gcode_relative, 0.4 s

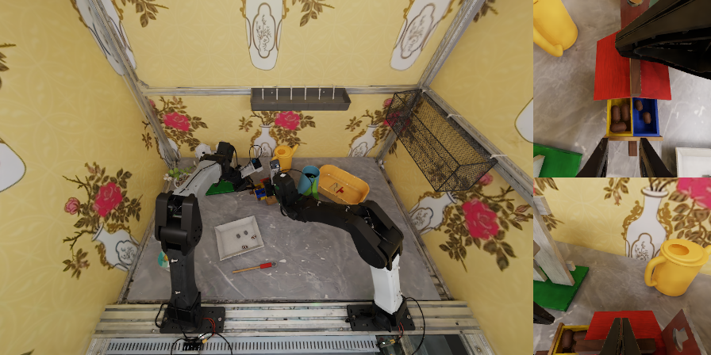R 488 42 154, 90 31 -32, 32 -95 0, 0. L 466 126 132, 21 -59 -78, -95 -32 -1, 27. Camera -59 61 802, 64 0 -77, -1 -100 -1

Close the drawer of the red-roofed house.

T2 G91 G1 X-0.1 Y-9.1 Z-9.1 A2.3 B0.8 C-0.5 S26.8
